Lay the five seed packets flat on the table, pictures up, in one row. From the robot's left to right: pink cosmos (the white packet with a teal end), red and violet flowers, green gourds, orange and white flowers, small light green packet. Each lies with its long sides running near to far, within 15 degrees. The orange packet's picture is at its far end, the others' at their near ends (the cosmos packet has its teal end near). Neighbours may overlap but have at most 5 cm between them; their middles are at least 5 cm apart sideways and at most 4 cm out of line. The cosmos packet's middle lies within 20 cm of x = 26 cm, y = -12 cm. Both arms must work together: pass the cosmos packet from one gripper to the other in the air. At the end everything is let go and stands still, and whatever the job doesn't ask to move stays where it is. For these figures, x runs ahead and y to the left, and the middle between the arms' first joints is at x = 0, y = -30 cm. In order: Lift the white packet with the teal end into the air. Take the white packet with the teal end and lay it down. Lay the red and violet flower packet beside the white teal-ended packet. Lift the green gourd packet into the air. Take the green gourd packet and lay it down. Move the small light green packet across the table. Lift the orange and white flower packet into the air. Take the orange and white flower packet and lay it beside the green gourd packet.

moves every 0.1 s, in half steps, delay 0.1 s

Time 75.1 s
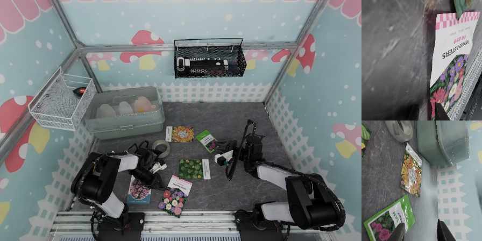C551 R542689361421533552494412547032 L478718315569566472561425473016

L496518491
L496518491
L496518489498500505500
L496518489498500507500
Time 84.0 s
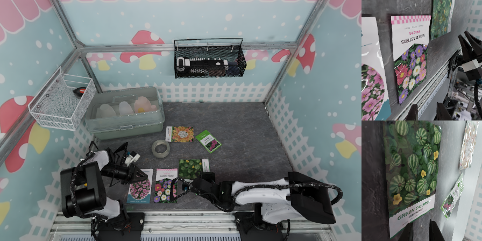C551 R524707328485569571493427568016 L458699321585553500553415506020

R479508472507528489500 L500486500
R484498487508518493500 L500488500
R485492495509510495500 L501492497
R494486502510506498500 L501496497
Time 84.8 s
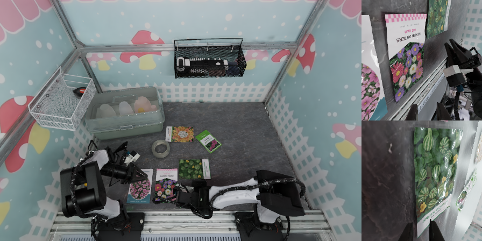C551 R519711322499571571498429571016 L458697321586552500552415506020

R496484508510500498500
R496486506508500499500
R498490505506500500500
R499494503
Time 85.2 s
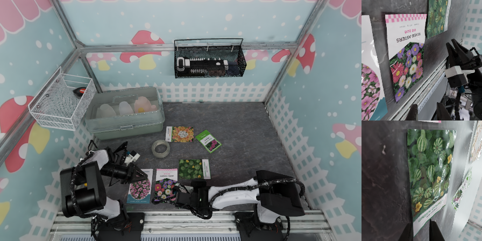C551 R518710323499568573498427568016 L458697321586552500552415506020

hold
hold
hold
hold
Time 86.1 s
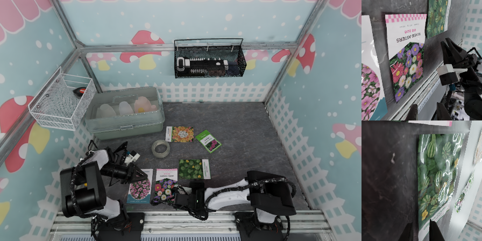C551 R517715323500567574496426567016 L458697321586552500552415506020

R501530508
R502522506
R504516505
R508512504
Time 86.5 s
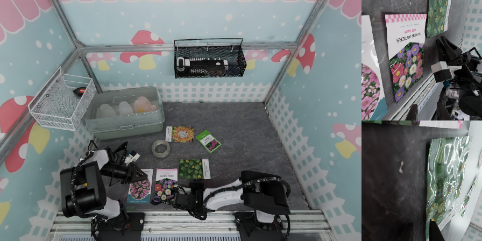C551 R516718324499567574498426567016 L458697321586552500552415506020

R510512503
R512514504
R512514504
R511512513
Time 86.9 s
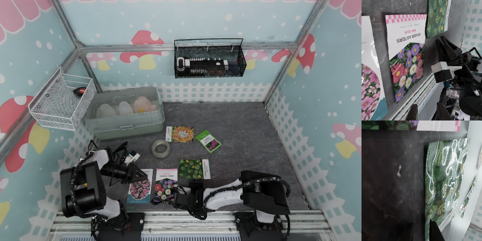C551 R516718325498566575498425566016 L458697321586552500552415506020

R511512517496498495500
R508512521494498496500
R505512519494498496500
R504512509492496496500
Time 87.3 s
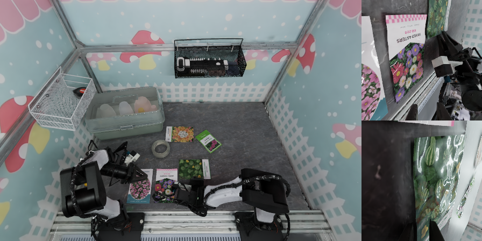C551 R517718329500565576499424565016 L458697321586552500552415506020

R503512501492496496500
R500512496493496498500
R502512493493496498500
R502512493493498498500
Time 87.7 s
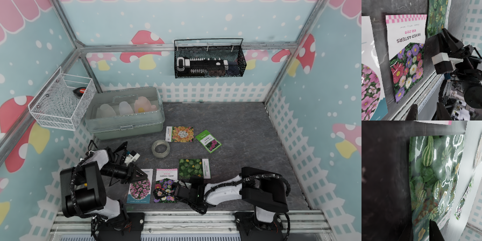C551 R517718330500565576497424565016 L458697321586552500552415506020

R502512493491498499500
R502512493493498498500
R502510493493498498500
R502510495494500500500
R502510495494500500500
R502510495494500500500
R502510495494500500500
R502510495494500500500
R502510495494500500484
R502508495494500500484
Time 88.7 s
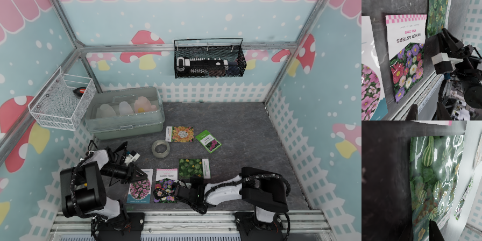C551 R517718330499566575497425566010 L458697321586552500552415506020

R502500499
R499492503
R501480502
R500470500
R500446500
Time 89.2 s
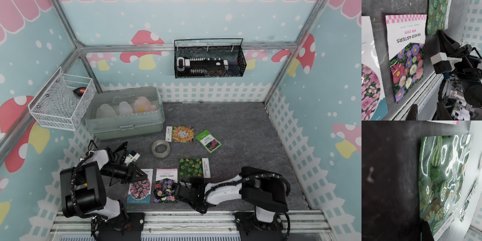C551 R517719330499567574497426567001 L458697321586552500552415506020

R499426503
R494414507
R490404512508500504499
R488414513510500505499
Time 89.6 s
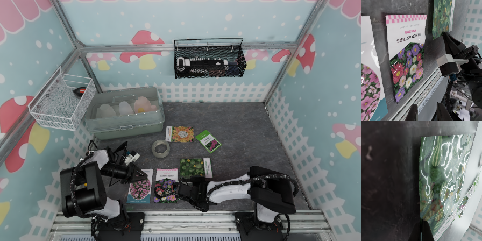C551 R519715329501571570495430571001 L458697321586552500552415506020

R490426512512500504499
R492444512512500504499
R488450513513502506499
R486452514514502508499
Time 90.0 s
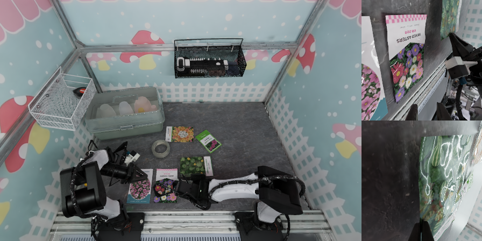C551 R519710329502572570493431572001 L458697321586552500552415506020

R482450515514502510499
R480452516515502511499
R480452514515502511499
R482456515515502511499
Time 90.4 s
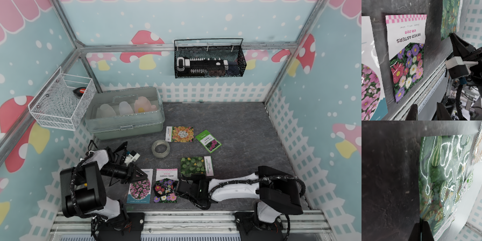C551 R519709329502572570493430572001 L458697321586552500552415506020

R490466512511502507499
R496482508508500504500
R499494503
hold
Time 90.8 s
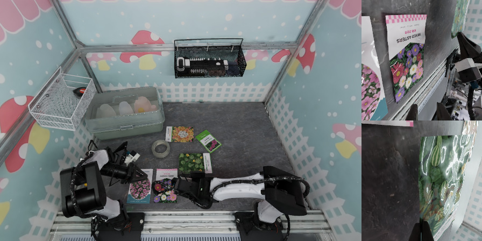C551 R517704330499568573497427568001 L458697321586552500552415506020

hold
hold
hold
R502504499
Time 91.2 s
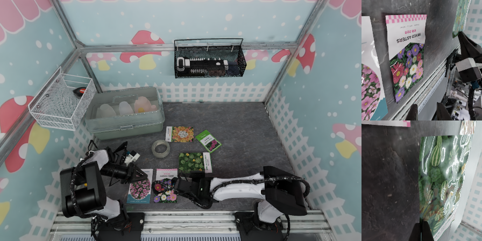C551 R517704331499567574497426567001 L458697321586552500552415506020

R504504499
R504504499
R503504497
R501504497
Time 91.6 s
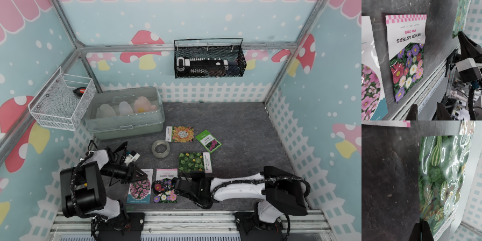C551 R517704331499567574497426567001 L458697321586552500552415506020

R502504499
R488498496500486504500 L514486508495492493540
R473492491501472508500 L525472516492484486540
R465482481501454515500 L539462519493478481526
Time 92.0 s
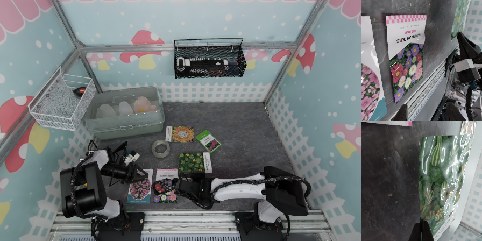C551 R517704331497567574495426567001 L458696322586551501551414508048

R460476474503440518500 L550458520492478478506
R460474468502430523500 L550466513492480479500
R458474462502422523500 L546474508490484480500
R456474463503418525500 L539484507491486482500
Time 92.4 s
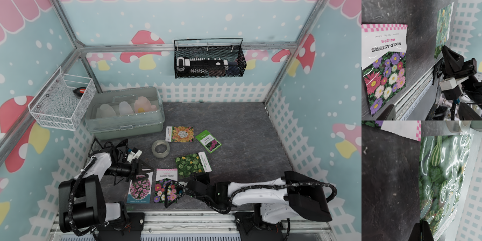C551 R517702327474565571483425563001 L465690324589545508544411511064

R458472462504414526500 L535488508492488484500
R461472465504418526500 L531492508492490486500
R461472465504422526500 L527492509495490487500
R459472466505426526500 L524494508495490487500
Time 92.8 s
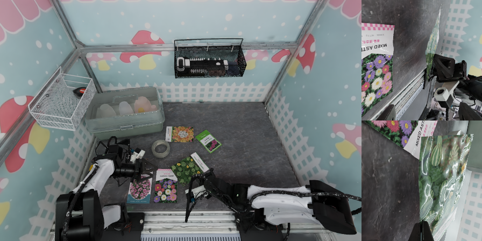C551 R518701324445561557470422555001 L470687324591541512539409516064

R463474465505428526500 L522496507498492488500
R464472467505430524500 L522496507498494488500
R464468467505432526500 L521496509498494490500
R464466467505432526500 L520496507498494490500
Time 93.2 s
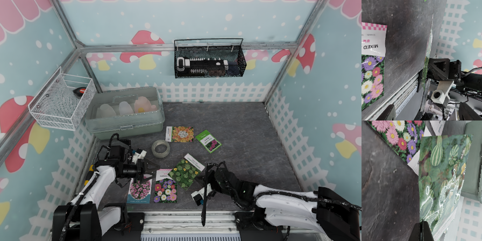C551 R517700323427556540463419546001 L473687325592537515534408519064

R468472465505432526500 L520496507500494489500
R471482468504432522500 L519498506501496491500
R474486469502434523500 L519498506501496491500
R475484479501444521500 L516498509502496493500
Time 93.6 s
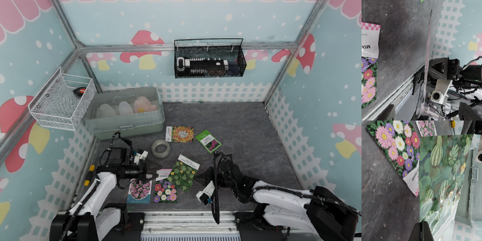C551 R515698322415549521460416536001 L475686325592534517531407521064

R475476490503454520500 L514498514504494494500
R473470497504466518500 L521500522507494495500
R477472502503476514500 L530502527509492496500
R482478498500484511500 L543508529510492498500
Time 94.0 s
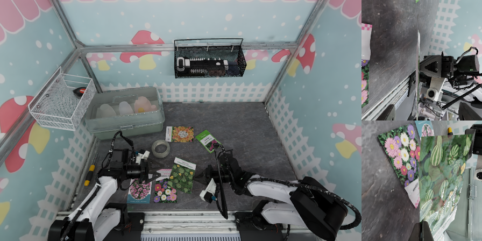C551 R514699322411545507459414529001 L478685325593531518527406522064

R486484497499488509500 L548508531510490498500
R488486496498490507500 L549510529510492498500
R488488496498490507500 L545514528508492499500
R489488498498490507500 L537518520507494502500
